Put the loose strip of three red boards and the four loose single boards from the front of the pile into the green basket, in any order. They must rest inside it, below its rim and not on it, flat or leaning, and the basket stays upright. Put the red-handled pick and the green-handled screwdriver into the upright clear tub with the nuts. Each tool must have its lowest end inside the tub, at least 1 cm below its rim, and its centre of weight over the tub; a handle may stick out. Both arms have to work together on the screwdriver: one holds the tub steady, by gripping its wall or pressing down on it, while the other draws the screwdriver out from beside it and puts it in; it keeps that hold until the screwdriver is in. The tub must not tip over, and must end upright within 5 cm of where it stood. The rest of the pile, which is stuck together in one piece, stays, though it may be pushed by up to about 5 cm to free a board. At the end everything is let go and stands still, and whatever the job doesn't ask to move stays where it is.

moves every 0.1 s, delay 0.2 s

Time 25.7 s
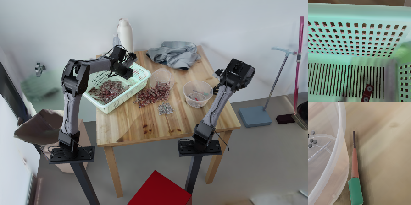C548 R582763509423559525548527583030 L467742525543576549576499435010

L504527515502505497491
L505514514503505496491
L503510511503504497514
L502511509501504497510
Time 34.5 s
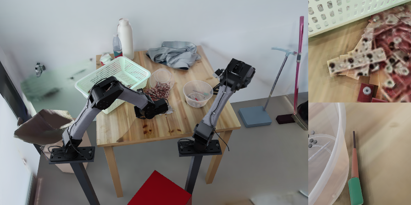C548 R582763509423559525548527583031 L478765485471556577594499535016

L508480487498500499485
L511469478498500499485
L509470480500500499486
L507471485502500500486
L503476493503500500486
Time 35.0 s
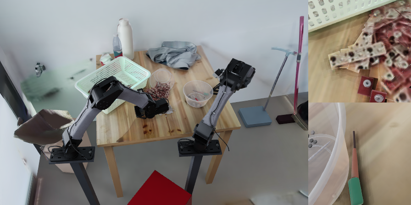C548 R582763509423559525548527583031 L480764483472560575593500536015

L501479498504499501490
L502480499504499500490
L502479500504499500490
L502481500504500500490
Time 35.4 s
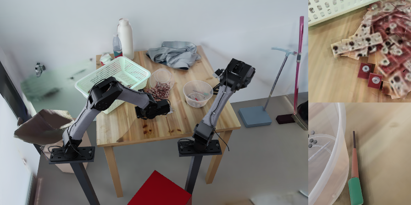C548 R582763509423559525548527583031 L480763480472561574594500535015

L501485500504500501490
L500491500503500501490
L500496501
hold
